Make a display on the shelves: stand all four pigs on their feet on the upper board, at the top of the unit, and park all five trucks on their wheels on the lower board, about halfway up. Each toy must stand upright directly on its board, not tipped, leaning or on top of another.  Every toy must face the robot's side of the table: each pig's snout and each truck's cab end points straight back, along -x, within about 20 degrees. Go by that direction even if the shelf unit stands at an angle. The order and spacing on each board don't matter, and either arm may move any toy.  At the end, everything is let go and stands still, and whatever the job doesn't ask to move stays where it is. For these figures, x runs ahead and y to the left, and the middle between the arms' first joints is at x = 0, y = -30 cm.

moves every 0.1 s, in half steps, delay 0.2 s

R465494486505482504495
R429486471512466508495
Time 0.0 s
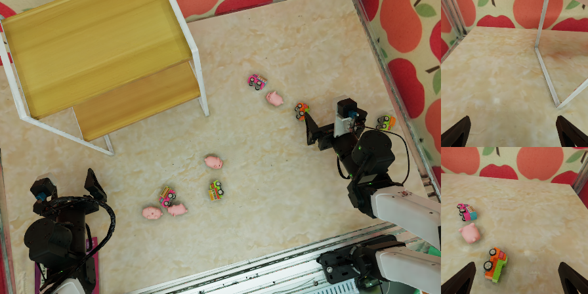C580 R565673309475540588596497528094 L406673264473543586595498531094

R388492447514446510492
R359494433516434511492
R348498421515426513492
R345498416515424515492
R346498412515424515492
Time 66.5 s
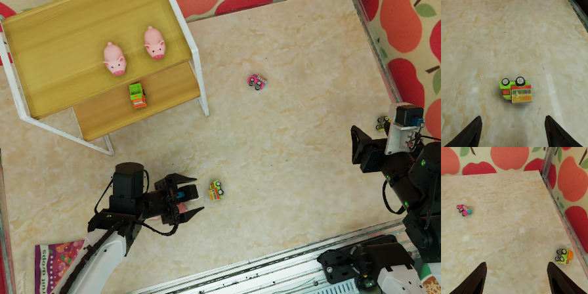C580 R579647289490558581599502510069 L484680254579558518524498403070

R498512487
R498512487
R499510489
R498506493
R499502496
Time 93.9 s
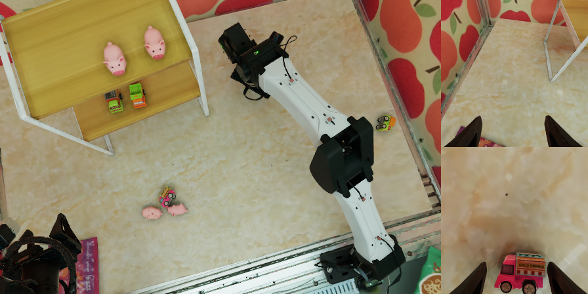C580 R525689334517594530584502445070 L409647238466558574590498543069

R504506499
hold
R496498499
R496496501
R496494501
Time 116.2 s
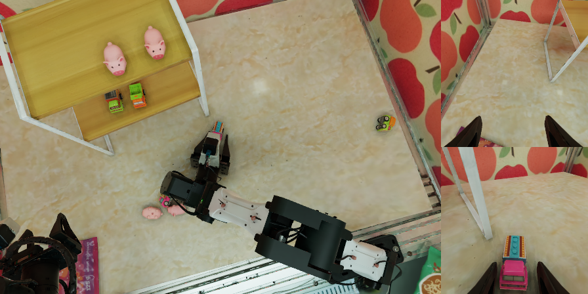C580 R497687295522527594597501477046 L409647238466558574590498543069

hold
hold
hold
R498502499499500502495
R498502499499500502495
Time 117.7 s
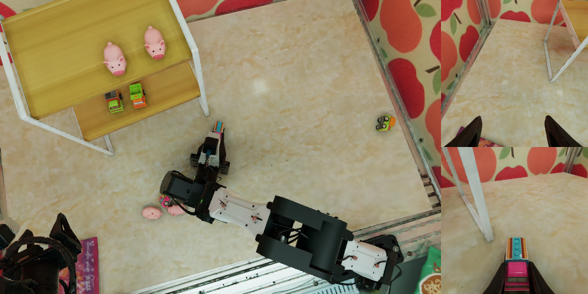C580 R497687295522527594597502477026 L409647238466558574590498543069

R495490496497498497500
R491478493495496495500
R472460488493488494500
R451440482490482497500
R410422464489468501500
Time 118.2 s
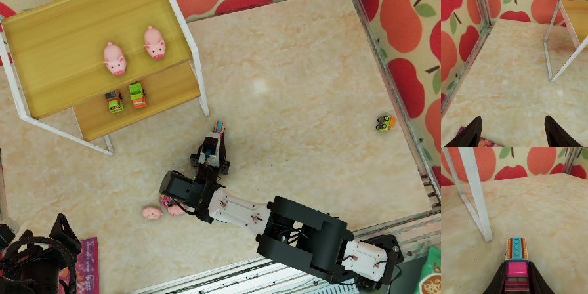C580 R498686295522527594597499477026 L409647238466558574590498543069

R375414443487454501500
R350410428488444499500
R338408425488438497500
R336402441492438498500
R336392455496438499500
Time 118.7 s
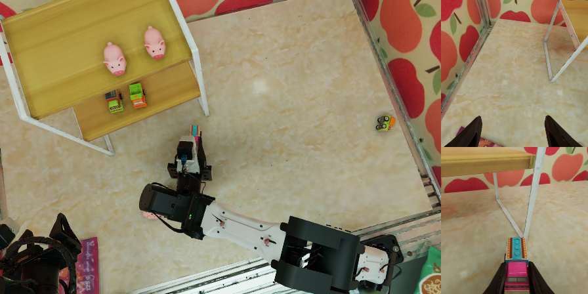C580 R477670286500533595600499501026 L409647238466558574590498543069

R343382468503442503500
R350380472509446505500
R377412471510454503500
R398448471511460497500
R426492475509470492500
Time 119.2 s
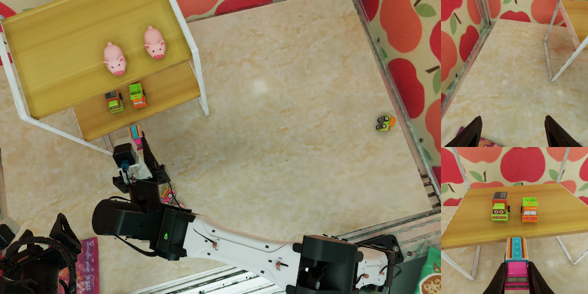C580 R450642282469529591595507530026 L409647238466558574590498543069

R440512479507476491500
R455518481504482495500
R463516483502486499500
R467514484502488501500
R469514485499490502500
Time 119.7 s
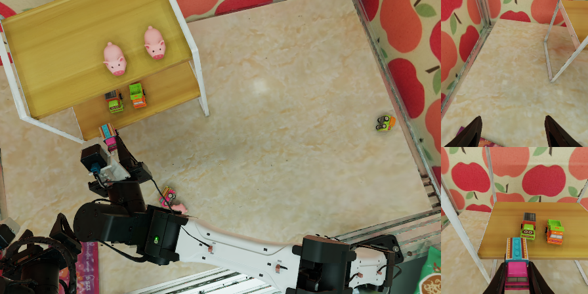C580 R443639280462527588592502539026 L409647238466558574590498543069

R469514485499490502500
R469516485499490502500
R475520485500492500500
R484516489
R493504496
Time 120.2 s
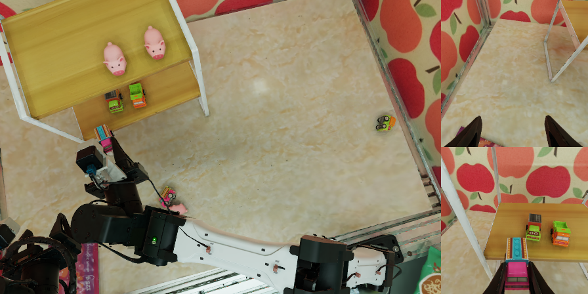C580 R440640279459527587591502542026 L409647238466558574590498543069

R499494502
R501492504
R503494503
R503496503
R503496503
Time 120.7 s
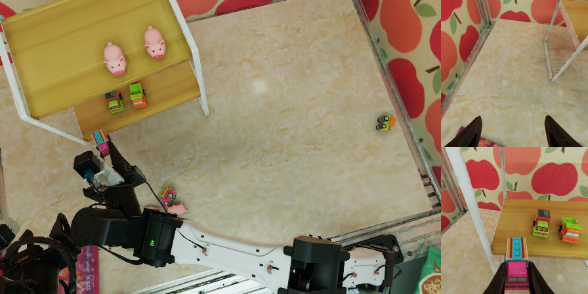C580 R439641278457527586590502544026 L409647238466558574590498543069

R503496503
R503496503
R501496502
R502498501
R502496501
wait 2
R490500526501500498500
R481502551
R473510565
R477534574498500491500
R482552563498498487500
R481558545498496487500
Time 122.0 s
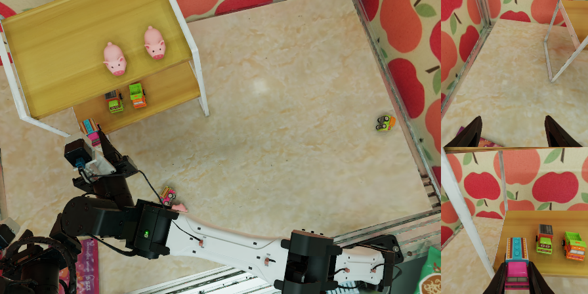C580 R435636286457523587590507542026 L409647238466558574590498543069

R484552527497496489500
R484542518496496491500
R489534516498496493500
R494532515498498493500
R496532513498498493500
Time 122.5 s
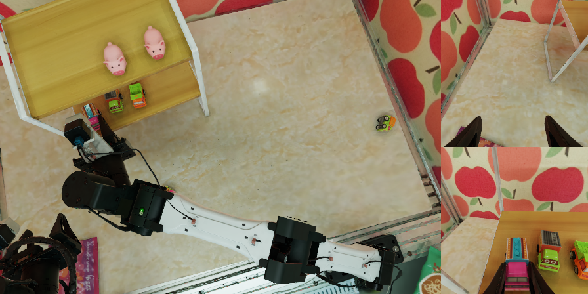C580 R432641292457524587590505543026 L409647238466558574590498543069

R497532512498498493500
R498530508498498493500
R498530506498498493500
R498530506498498493500
R498530506498498493500
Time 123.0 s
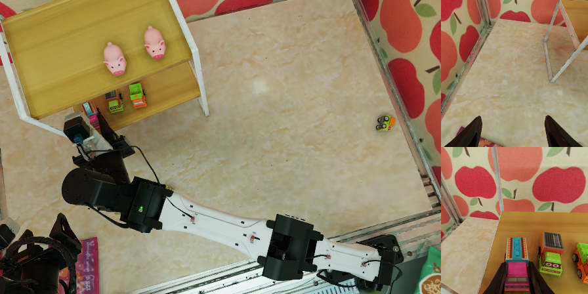C580 R432642293457524587590505543026 L409647238466558574590498543069

R498528506498500493500
R500524506498500493500
R501514502
hold
R501494498
R501494498
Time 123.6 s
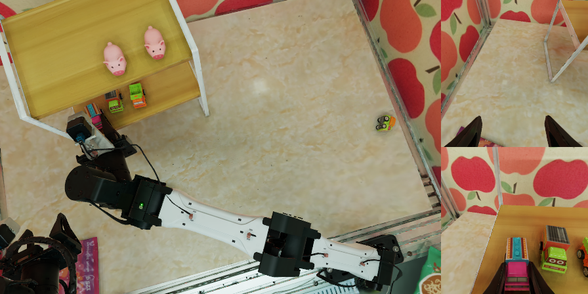C580 R432646294458527587590502543026 L409647238466558574590498543070

R500494500
R500494500
R500494500
R500496500
R500496500
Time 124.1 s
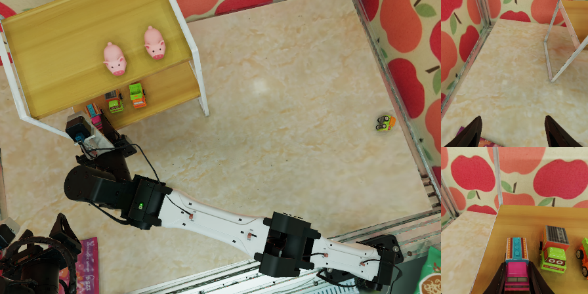C580 R432646294458527586590502543026 L409647238466558574590498543070

R500496500
hold
R500496500501500502514
R500496500501500502514
R500496500501500502509
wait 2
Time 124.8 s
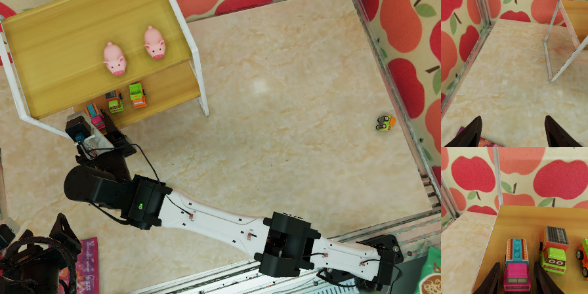C580 R432645294458527587590502543039 L409647238466558574590498543070

hold
R504496487499502502500
R506486473
R519476454498504506509
R532458440499506510509
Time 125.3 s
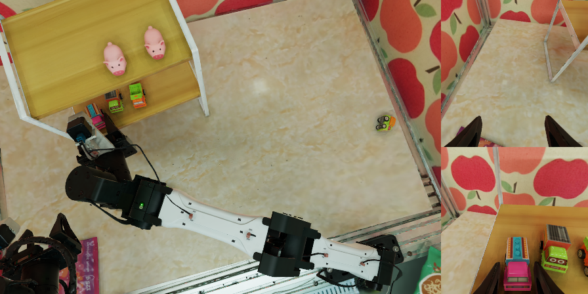C580 R432648294458528587590501543039 L409647238466558574590498543070

R556462435492514514505
R571468439488522520500
R615480468480538526520
R651492495475550528519
R674500510473560530510
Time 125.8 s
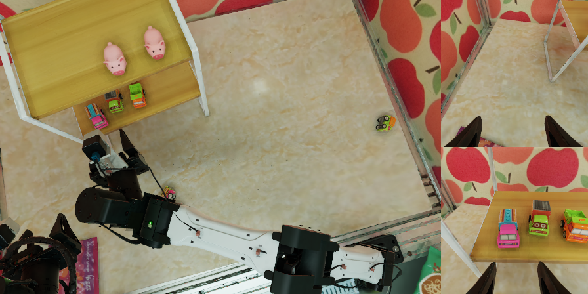C580 R441649285463531587592504538053 L409647238466558574590498543070

R680504518472564532500
R682510525472566532500
R685518524473566530500
R684520519473566528500
R683520515472566525500
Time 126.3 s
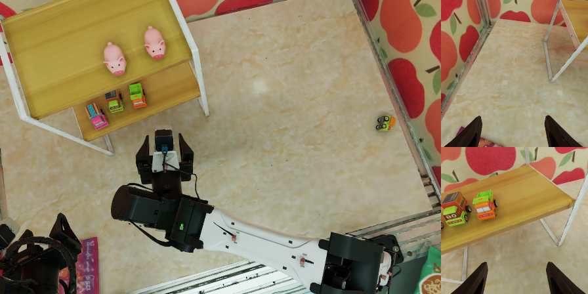C580 R474653286489545589597525500067 L409647238466558574590498543070

R682520512472564525500
R680524510470564525500
R679526507468562524500
R676528504466560524500
R674530502464558523500
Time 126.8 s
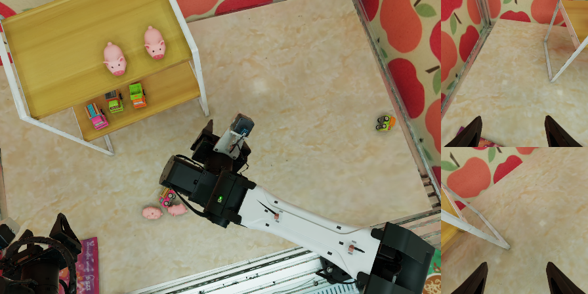C580 R508659292515559579583537457067 L409647238466558574590498543070

R673530499464558523500
R669530498464556523500
R668532496462556523500
R666532493462554523500
R663532490462554523500
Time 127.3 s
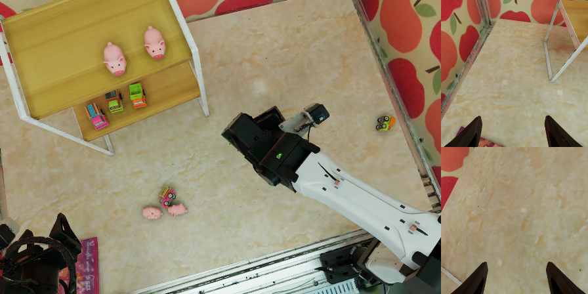C580 R539664297530575559555537425067 L409647238466558574590498543070

R660532487460552522500
R658530485460552522500
R655530482460552524500
R652530483458550523500
R645530489460548524500
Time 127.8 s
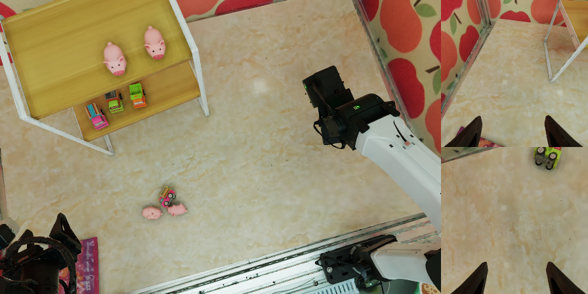C580 R577671300534590527508526404067 L409647238466558574590498543070

R639530494462546523500
R607526489467536520500
R579520487470526516500
R544512484476514512500
R524508482478508510500
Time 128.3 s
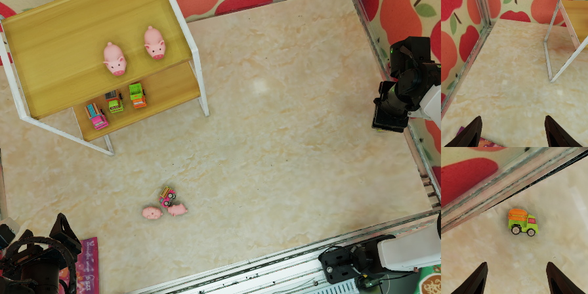C580 R607676304527596504471512405067 L409647238466558574590498543070

R507504475481504507500
R501502475482502505500
R497502474484500504500
R496502476485500502500
R496502476485500502500
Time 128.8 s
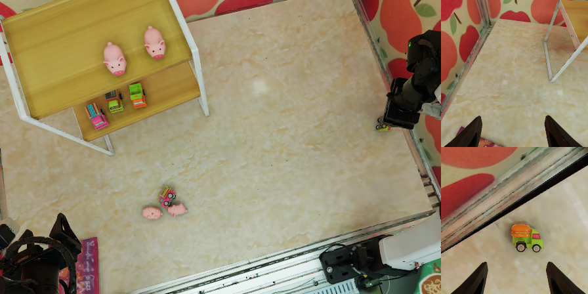C580 R610677305523597500468508406067 L409647238466558574590498543070

R498502477485500502500
R498502479487500502500
R499502483489500501500
R499500487494500500500
R500500494
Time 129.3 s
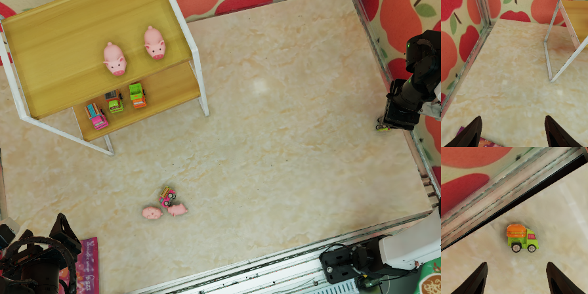C580 R610677302522597495468503405067 L409647238466558574590498543070

hold
hold
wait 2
R511524505502502499500
R520546510506506500500
R522562504504506499500
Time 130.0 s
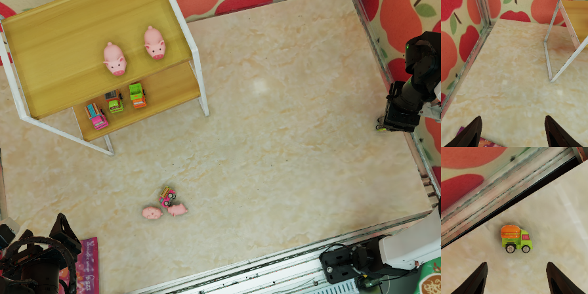C580 R610677302522597494468502405067 L409647238466558574590498543070

R520568497
R511554499500500500500
R508542502
R506532500
R504528495500500500500
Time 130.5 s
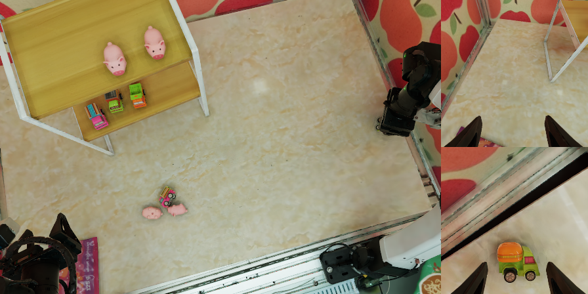C580 R613687301522597493465502406067 L409647238466558574590498543070

R502520494
R501516496
R501512496
R499512496
R500512494
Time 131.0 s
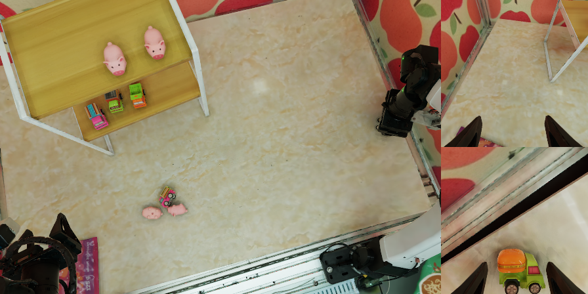C580 R613689301522597494465502406067 L409647238466558574590498543070

R500512494
R500510494
R501506498
hold
hold
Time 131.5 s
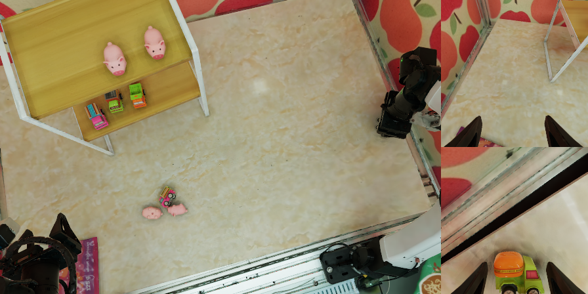C580 R613690300522597493465501406067 L409647238466558574590498543070

hold
hold
R501500498500500500495
R500500500500500500495
R500500500500500500492
R500498500500500500492
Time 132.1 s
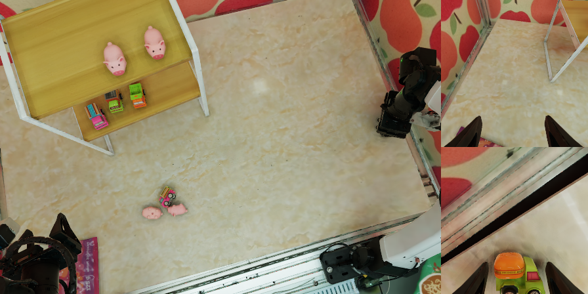C580 R614690300522597493465502406064 L409647238466558574590498543070

R500498500500500500492
R500498500500500500492
R500498500500500500492
R500498500500500500492
R500498500500500500492
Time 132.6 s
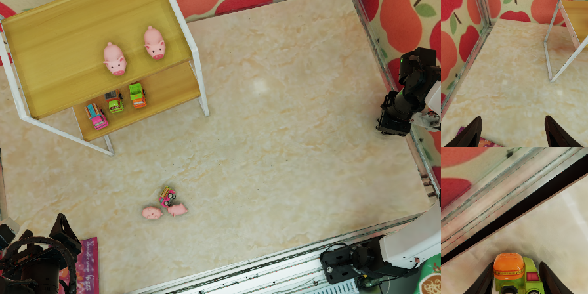C580 R614690300522597493465502406048 L409647238466558574590498543070

R500498500500500500492
R500498500500500500495
R500498500500500500506
R496486499498496499500
R494472498498490499500
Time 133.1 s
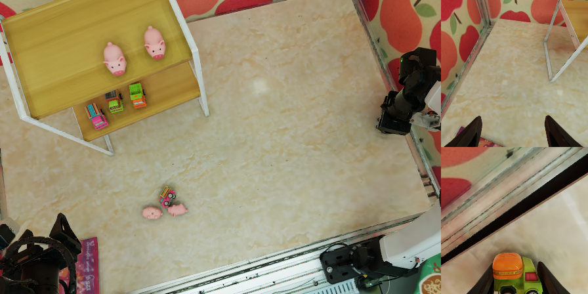C580 R614690300522597493465502406047 L409647238466558574590498543070

R482462503500476500500
R473450513505462497500
R451450513509440498500
R427454508511420497500
R408466495509408498500
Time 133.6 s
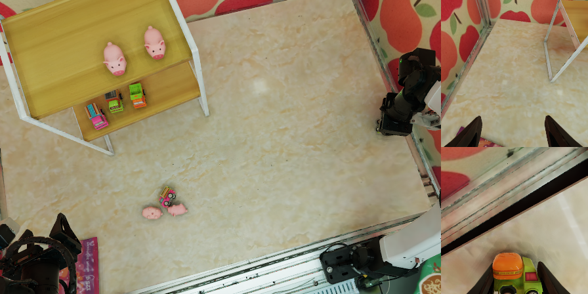C580 R611688300522597494478499402047 L409647238466558574590498543070

R404478493507404498500
R415482501511414499500
R425482508513426499500
R444490513515444500500
R456496515514458502500
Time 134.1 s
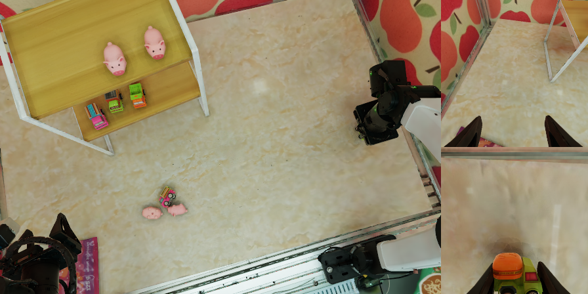C580 R596686295522597503528497404047 L409647238466558574590498543070

R469506514512472501500
R477510514512482503500
R481506515512488503500
R485504515510492503500
R486500513510494503500
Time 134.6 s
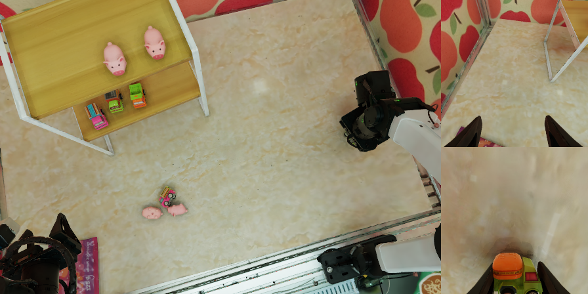C580 R591689294521598508548497412047 L409647238466558574590498543070

R486498513508494502500
R487496511508496502500
R487494511508496502500
R487494511506496502500
R487494509506496502500
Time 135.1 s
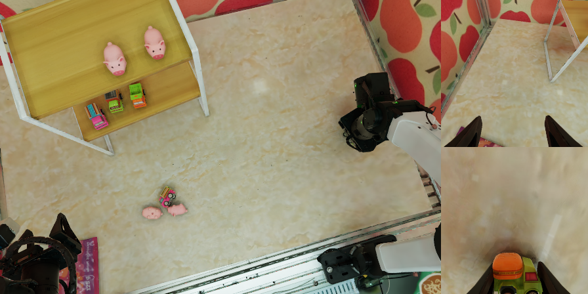C580 R591690294520597510549498413047 L409647238466558574590498543070

R490494507506498502500
R494494507
R496494505
R498494501
R499494502
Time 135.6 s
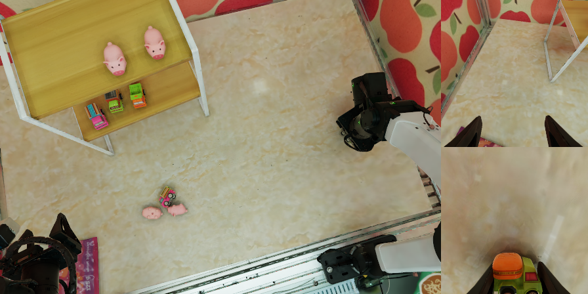C580 R589690295520597512551500414047 L409647238466558574590498543070

R500496500
R501496502
hold
hold
hold
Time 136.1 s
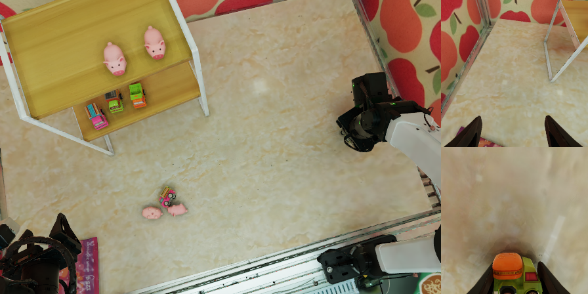C580 R589690295519597512551501414047 L409647238466558574590498543070

R500500500500500500521
R500500500500500500521
R500500500500500500513
hold
hold
hold
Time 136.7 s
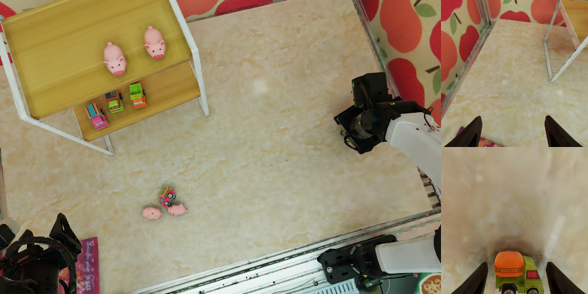C580 R589690295519597512551501414067 L409647238466558574590498543070

R498488491496500501500
R499478481492500500500
R491458474489498503500
R481440472486494506500
R478436475476490520500
R481440472462488533500
R500450485452492551500
R521464493445496563500
